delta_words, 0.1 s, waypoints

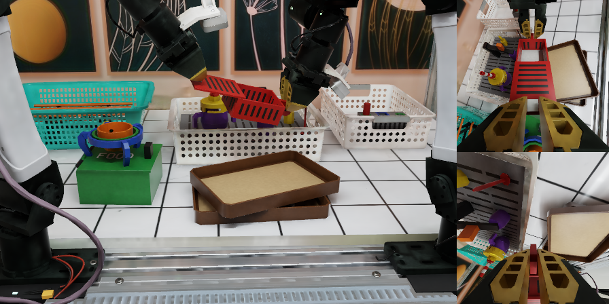R 120 262 913, -37 93 10, 27 21 -94, 9. L -52 183 847, 54 78 31, 25 21 -95, 14. Camera 403, 0 37 93, 100 0 0

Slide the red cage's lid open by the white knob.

R right 10 down 6 tipright 3 close 9 L right 12 down 5 away 2 ccw 1 tipleft 2 close 14
